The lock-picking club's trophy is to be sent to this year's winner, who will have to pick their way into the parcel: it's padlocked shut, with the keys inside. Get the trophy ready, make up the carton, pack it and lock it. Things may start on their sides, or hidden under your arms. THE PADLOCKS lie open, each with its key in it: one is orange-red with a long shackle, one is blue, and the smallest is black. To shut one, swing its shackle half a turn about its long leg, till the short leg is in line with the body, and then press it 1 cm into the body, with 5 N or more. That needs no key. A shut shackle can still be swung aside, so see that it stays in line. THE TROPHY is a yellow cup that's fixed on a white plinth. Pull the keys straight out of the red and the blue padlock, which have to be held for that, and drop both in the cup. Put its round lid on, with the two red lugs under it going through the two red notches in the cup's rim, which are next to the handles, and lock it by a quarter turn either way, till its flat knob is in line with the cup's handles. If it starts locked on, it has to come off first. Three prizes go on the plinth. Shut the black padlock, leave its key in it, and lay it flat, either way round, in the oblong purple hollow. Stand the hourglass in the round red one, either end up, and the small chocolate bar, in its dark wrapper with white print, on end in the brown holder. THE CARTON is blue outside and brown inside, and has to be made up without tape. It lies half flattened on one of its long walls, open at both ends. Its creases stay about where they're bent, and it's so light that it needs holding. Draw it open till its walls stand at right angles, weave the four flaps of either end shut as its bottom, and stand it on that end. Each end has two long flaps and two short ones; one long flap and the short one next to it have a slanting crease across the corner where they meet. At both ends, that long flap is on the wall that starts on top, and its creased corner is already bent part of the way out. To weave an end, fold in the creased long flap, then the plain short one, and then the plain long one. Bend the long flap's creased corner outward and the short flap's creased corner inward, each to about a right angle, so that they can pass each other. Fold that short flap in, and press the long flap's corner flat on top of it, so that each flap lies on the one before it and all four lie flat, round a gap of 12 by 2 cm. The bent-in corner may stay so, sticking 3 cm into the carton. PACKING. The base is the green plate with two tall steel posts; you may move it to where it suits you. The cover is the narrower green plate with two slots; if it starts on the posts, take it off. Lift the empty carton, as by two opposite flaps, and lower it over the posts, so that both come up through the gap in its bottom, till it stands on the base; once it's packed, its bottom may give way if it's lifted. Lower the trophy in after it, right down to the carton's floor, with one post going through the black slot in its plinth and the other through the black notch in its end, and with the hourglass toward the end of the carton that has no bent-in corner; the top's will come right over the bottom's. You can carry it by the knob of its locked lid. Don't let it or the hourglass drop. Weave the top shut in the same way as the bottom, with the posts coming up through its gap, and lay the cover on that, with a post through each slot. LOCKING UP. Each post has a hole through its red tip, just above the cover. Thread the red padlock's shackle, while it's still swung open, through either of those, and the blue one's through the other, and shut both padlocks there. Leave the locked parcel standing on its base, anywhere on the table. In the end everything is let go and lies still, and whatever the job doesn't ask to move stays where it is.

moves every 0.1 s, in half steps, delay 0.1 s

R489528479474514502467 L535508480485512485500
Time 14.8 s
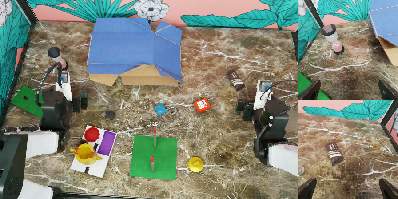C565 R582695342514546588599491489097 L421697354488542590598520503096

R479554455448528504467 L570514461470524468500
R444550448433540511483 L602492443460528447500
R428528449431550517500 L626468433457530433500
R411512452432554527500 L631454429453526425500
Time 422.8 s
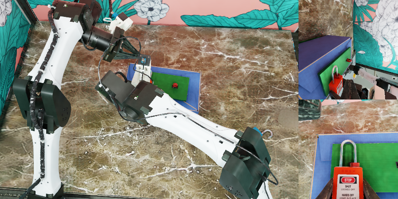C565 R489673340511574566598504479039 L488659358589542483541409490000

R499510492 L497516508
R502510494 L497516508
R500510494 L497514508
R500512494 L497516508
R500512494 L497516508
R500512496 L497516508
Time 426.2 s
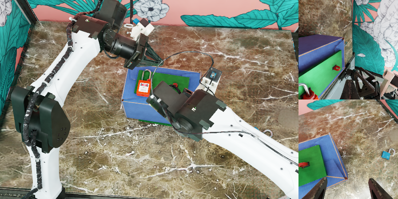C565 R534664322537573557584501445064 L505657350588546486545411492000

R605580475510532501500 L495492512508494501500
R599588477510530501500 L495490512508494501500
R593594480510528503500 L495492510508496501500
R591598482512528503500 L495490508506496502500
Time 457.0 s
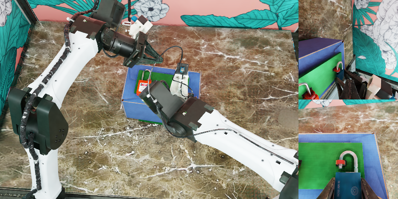C565 R515673334513571570598502480037 L504656352588546490546412490000

R502504502
R504504502
R502504502
R502504500
hold
R502504500
R502504502
R502504502
R502504500
R502504500
hold
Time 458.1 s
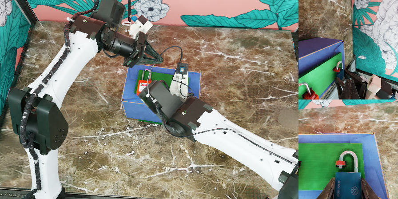C565 R515673334514570570598501480037 L504656352588546490546412490000

R504494502504500500490 L472484498502496506540
R504484504510500499490 L444470496503494512540
R506486502508500499490 L405490482514488527525
R506488502506500500490 L379508466529486538500
R504498502504500500516 L368522447537488546500
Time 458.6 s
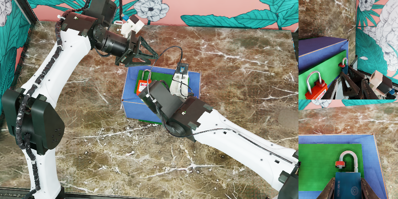C565 R515672334514570570598501479037 L496656351585552494552415492039

R502508502502498498516 L372528449543490549500
R504510500500498496512 L375532456543492549500
R506512496498498496500 L373540459542490551500
R501482484498498500500 L369540461540490551500
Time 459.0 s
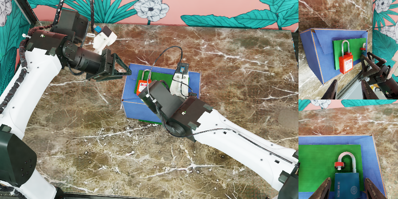C565 R515672334515569571598501479052 L476659340572569509569430482039

R496452472500496504500 L369536461542490553500
R488432475499482510537 L369534463542490553500
R477412482501470518537 L369534461540490553500
R477426492497444518519 L369532463540490551500
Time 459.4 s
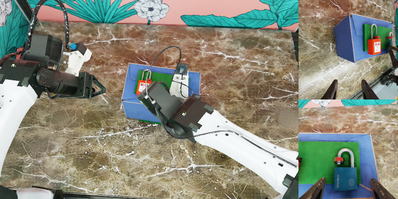C565 R515669332514570570598499482079 L456664331553581526584452477039

R472450498493420513500 L367530463538490552500
R478482502486404503500 L369528463538492552500
R478508496480394495500 L371526461535492550500
R469504492484386495500 L389526459531496544500
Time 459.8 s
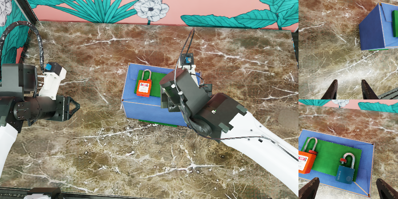C565 R517661332492574567599502510088 L436668321532584543594475477039

R465488488488384499500 L405526460525500538500
R471482482490384503500 L436512476520504531500
R475478480490386505500 L455500493516506525500
R481488479488388505500 L476496506511508517500
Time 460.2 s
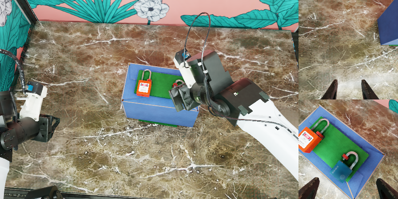C565 R519662333469581549585500552088 L423671313518582554597493478039

R484504473484388503500 L482500507505506514500
R488508475484392503500 L489504509503502510500
R490506477486394505500 L491504509502500506500
R487506485494410504500 L491504509
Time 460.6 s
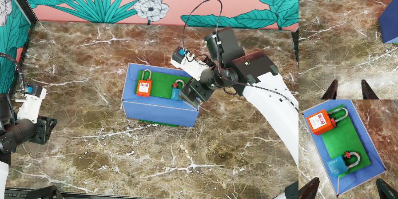C565 R521663335456586525554503584088 L421670313516581556597498475039

R485508487502426502500 L491502509
R485504487504448504500 L491502509
R487496493506468506500 L491502509
R486492495505480510500 L491502509
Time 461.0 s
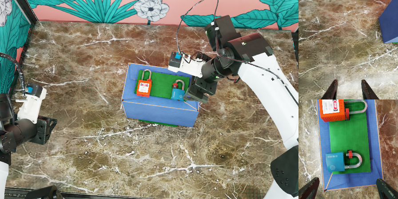C565 R522666336456589511526501596088 L421670313516581556597498475039

R486492495503488510500 L491502509
R485492493501490512500 L491502509
R486492495499492512500 L492502507
R485492493499492512500 L494502506
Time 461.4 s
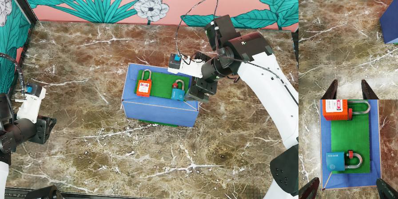C565 R522666336456589511523499597088 L421670313515581557597499475039

R485492493499494512500 L496504504
R485492493499494512500 L498504504
R485492493499494512500 L498504502
R485492493499494512500 L498502502
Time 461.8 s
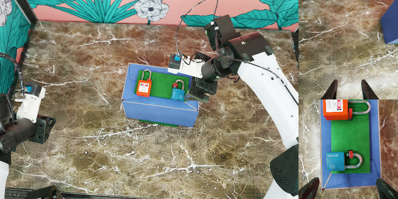C565 R522666336456589511522499598088 L420670314515581557597500475039

R486492495499494512500
R485492493499494512500
R485492493499494512500
R486492495499494512500
R486492495499494512500
R485492493499494512500
R485492493499494512500
R485492493499494512500
R485492493499494512500
R479486489497492518500
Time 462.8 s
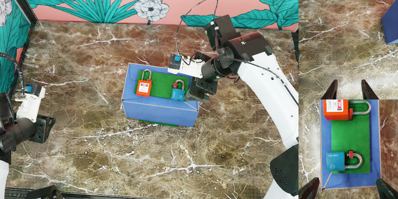C565 R522666336456589511521499598088 L420671314514581557597500476039

R473482488496490522500
R479486489495492518500
R485490491497496512500
R498498498500500502500
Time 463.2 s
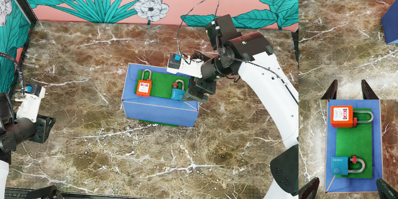C565 R519664335449586508518501598088 L420671314514581557597500476039

R508504503502504494500
R508504503502504494500
R506504502
R504502502
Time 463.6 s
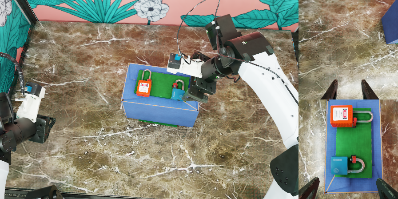C565 R519665336450586509519501598088 L420671314514581557597500476039

hold
hold
hold
R488524501500500498500
R476546504500496500500
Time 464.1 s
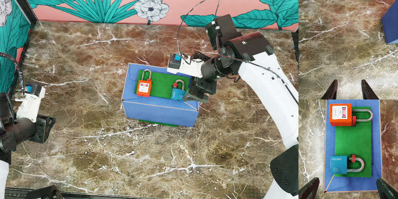C565 R520665336451587509519500598088 L420671314514581557597500476039

R470558504
R468556504500496498500
R472546504498498498500
R478540502
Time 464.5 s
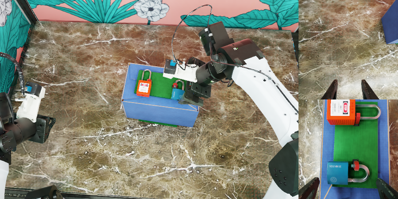C565 R517671336451587508517500599088 L420671314514581557597500476039

R488530501
R492524501
R496508506
R501498508498502500500
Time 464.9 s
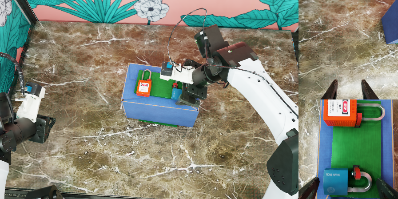C565 R515674336451587509517500599088 L420671314514581557597500476039

R500498506
R500498504
hold
hold
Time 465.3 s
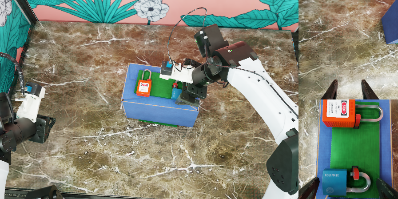C565 R515673337451587509517499599088 L420671314514581557597500476039

hold
hold
hold
hold
hold
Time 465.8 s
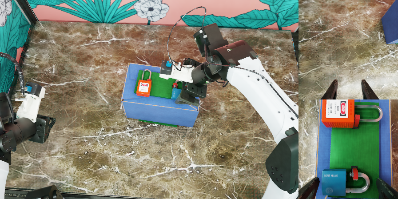C565 R515673337451587509517500599088 L420671314514581557597500476039

hold
hold
hold
R498500500500500500465
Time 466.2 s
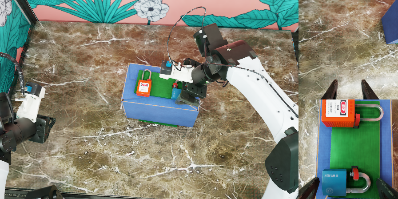C565 R515674337451587508517501598088 L420671314514581557597500476039

R500500500498500500465
R500500500498500500481
R500500500500500500494
R500500500500500500494
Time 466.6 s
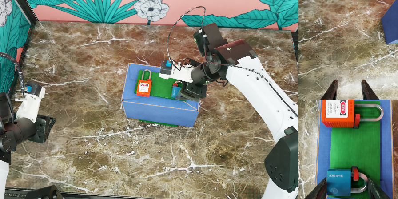C565 R515674337451587508517501598059 L420671314514581557597500476039

R500500500500500500494
R500500500502500502504
hold
hold
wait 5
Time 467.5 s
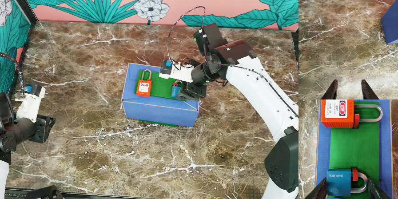C565 R515674337451587508517501598059 L420671314514581557597500476039

hold
hold
hold
hold
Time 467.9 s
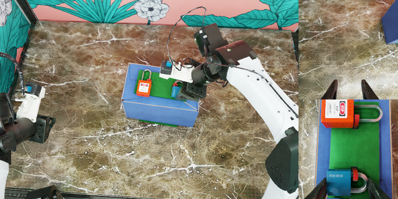C565 R515674337451587509518500598059 L420671314514581557597500476039

R500492498502498500522
R500484496504498502522
R502484494504498500514
R503484492502498500500
